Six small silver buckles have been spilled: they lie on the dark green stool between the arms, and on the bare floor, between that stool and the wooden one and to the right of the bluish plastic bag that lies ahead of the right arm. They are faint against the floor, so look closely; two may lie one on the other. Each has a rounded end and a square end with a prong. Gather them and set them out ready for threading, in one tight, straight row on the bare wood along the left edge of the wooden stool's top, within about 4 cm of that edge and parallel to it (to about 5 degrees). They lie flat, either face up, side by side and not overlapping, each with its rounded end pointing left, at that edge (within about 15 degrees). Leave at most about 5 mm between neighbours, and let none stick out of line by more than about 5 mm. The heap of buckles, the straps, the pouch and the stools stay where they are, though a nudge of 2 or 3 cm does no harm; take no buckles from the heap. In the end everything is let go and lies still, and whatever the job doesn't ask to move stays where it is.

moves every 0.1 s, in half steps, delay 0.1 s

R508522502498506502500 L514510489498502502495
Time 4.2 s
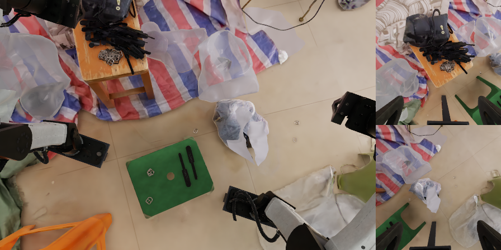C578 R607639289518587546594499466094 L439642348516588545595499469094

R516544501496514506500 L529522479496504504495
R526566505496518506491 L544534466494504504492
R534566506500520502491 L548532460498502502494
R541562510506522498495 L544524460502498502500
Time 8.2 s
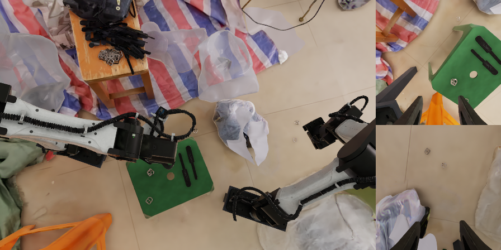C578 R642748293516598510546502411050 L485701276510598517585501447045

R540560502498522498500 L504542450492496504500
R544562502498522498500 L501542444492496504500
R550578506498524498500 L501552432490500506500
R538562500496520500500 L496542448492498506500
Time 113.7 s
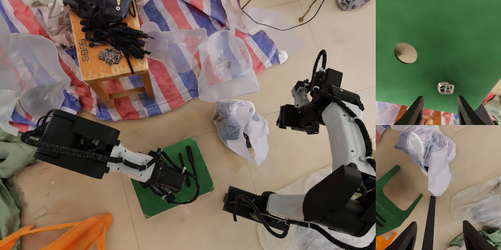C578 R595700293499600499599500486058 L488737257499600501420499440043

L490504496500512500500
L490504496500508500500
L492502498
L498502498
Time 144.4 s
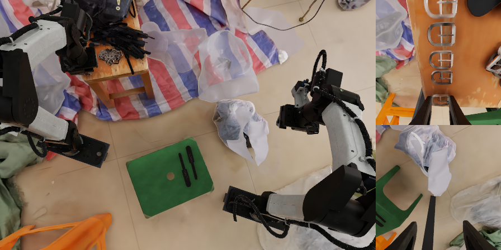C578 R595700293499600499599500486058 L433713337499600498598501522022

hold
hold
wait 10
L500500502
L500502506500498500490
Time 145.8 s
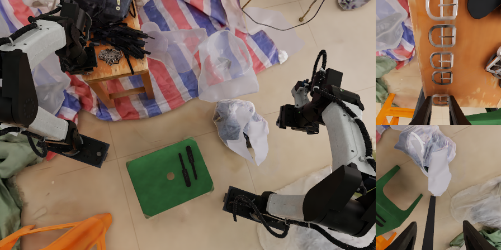C578 R595700293499600499599500486058 L433713338499600499597501522022

L500504508
L500508508
L500510506498496500490
L500514506496494500490
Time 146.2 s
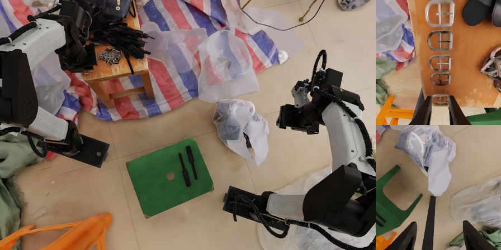C578 R595700293499600499599500486058 L433712339499600501597500522022

L500514506496494500490
L500516506496496500490
L500516502494496500490
L498516502494496500490
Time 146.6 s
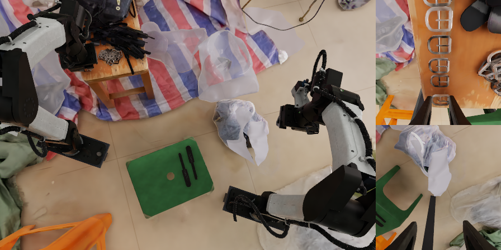C578 R595700293499600499599500486058 L433711340500600501597500523022

L498516502
L498516498
L500516496494498500490
L500516496494498500490
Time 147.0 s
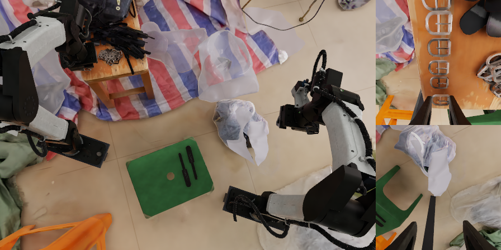C578 R595700293499600499599500486058 L433711341500600501597500524022

L500514498
L500508500
L500504502
hold
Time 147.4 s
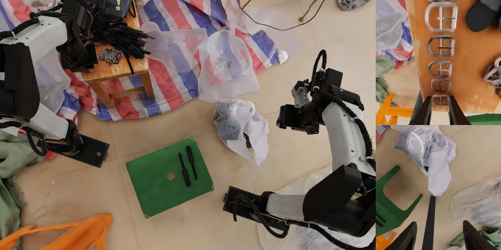C578 R595700293499600499599500486058 L433713340499600498597501524022

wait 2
L500502502502500500514
L500502502502500500511
L500498502500500500510
L500494500
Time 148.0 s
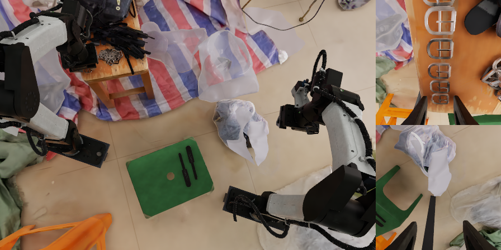C578 R595700293499600499599500486058 L433713340499600499597501524033

L500486500
L500480502
L482464495498500500509
L465454484496500500509
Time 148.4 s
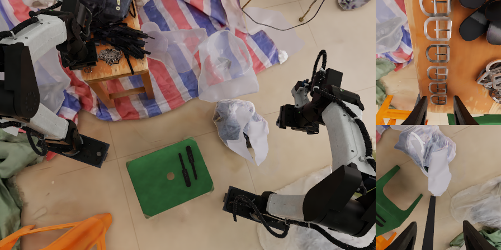C578 R595700293499600499599500486058 L433712342500600500597500524033

L443446473496500500514
L432438469496506500509
L428434467498510500505
L453450472496514500500
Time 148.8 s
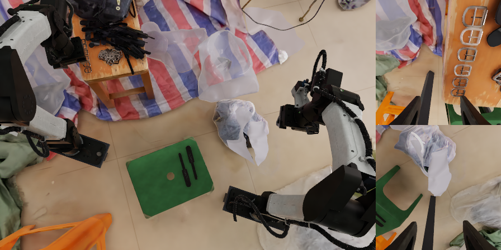C578 R595700293499600499599500486058 L423706342500600501595500531050

L454456468494516500509
L450456466494516500509
L438452467496514500505
L451456472498512500500
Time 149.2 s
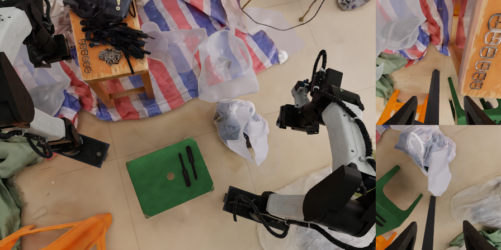C578 R595700293499600499599500486058 L413701339500600500595500531059

L465462474498516500500
L473468475496516500500
L473470475496514500500
L475472479498512500500
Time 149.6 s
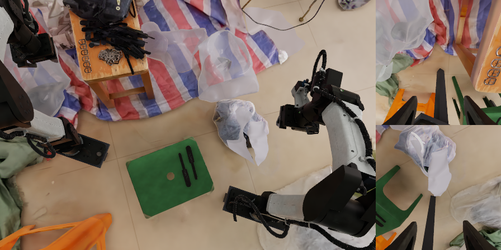C578 R595700293499600499599500486058 L406698338500600500595500530059

L481476479498512500500
L489478480498512500500
L491482482498510500500
L491486484498510500500
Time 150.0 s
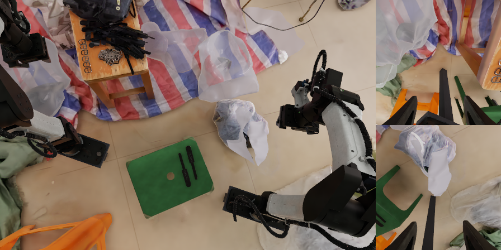C578 R595700293499600499599500486058 L402696337500600500596500529059

L489488484498510500500
L489490484498508500500
L493490486498508500500
L500490490498508500500
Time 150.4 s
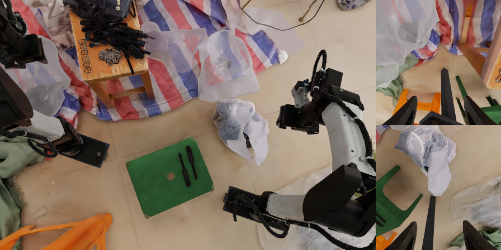C578 R595700293499600499599500486058 L399696336500600500596500529059

L502490492498510500500
L504490492498508500500
L504490492498508500500
L504490492498508500500
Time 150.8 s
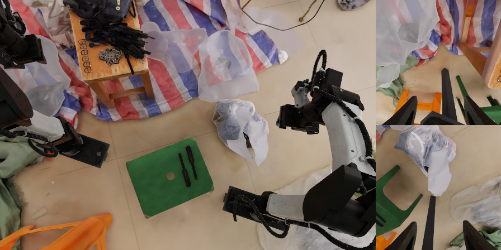C578 R595700293499600499599500486058 L399696336500600500596500528059

L504492492498506500500
L504492492
L502494494
L502494496
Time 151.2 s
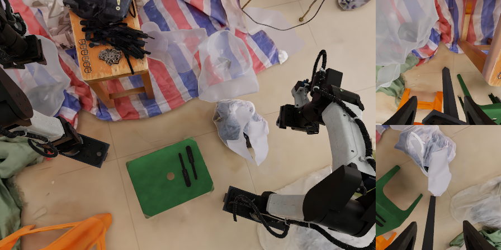C578 R595700293499600499599500486058 L399696335501600498597500525059

L500494498
L500496500
hold
hold
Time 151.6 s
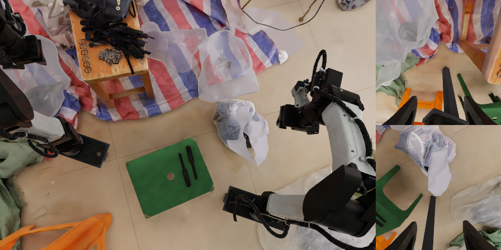C578 R595700293499600499599500486058 L400695334500600499597500525059

hold
hold
hold
hold
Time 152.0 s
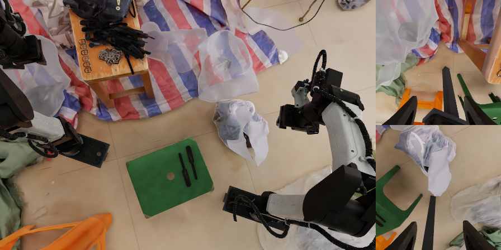C578 R595700293499600499599500486058 L400695334500600499597500525059

hold
hold
hold
hold
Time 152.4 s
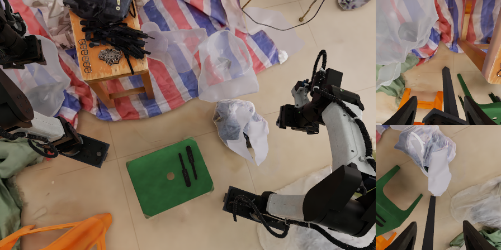C578 R595700293499600499599500486058 L400695334500600499597500525059

hold
hold
hold
hold
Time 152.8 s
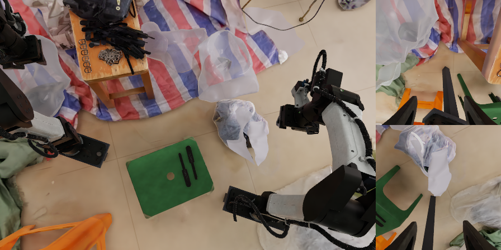C578 R595700293499600499599500486058 L400695334500600499597500525059

done
